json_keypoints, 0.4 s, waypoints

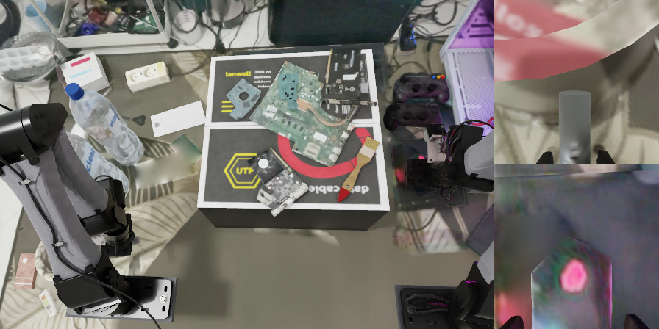R 325 -355 -184, 36 0 -93, 0 -100 0, 75. L 133 425 -187, -7 36 -93, 99 16 -1, 34. Camera 1 -4 701, 36 11 -93, 4 -99 -10
{"right": {"points": [281.7, -355.2, -72.5, 325.3, -307.5, -184.2, 325.0, -402.2, -184.6]}, "left": {"points": [141.1, 381.0, -75.8, 159.4, 429.0, -187.6, 106.0, 420.1, -187.1]}}

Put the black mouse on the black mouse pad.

{"right": {"points": [279.1, -354.3, -29.2, 322.2, -305.9, -141.0, 322.3, -401.7, -141.4]}, "left": {"points": [145.6, 365.2, -35.3, 164.4, 413.2, -147.1, 110.5, 404.3, -146.6]}}
